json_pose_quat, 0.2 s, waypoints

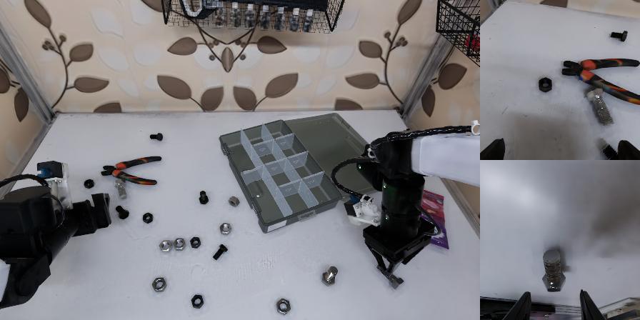R 219 -313 48, -32 -18 -93, 44 -90 2, 42. L 363 313 62, 85 11 -52, 15 -99 5, 94. Camera 10 -13 571, 68 -2 -74, -3 -100 0
{"right": {"position": [0.219, -0.313, 0.048], "rotation": [0.054, 0.957, 0.220, -0.182], "gripper": 0.042}, "left": {"position": [0.363, 0.313, 0.062], "rotation": [0.018, -0.867, -0.078, -0.491], "gripper": 0.094}}

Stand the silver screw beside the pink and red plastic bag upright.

{"right": {"position": [0.216, -0.308, 0.052], "rotation": [0.043, 0.954, 0.228, -0.188], "gripper": 0.041}, "left": {"rotation": [0.018, -0.867, -0.079, -0.492]}}
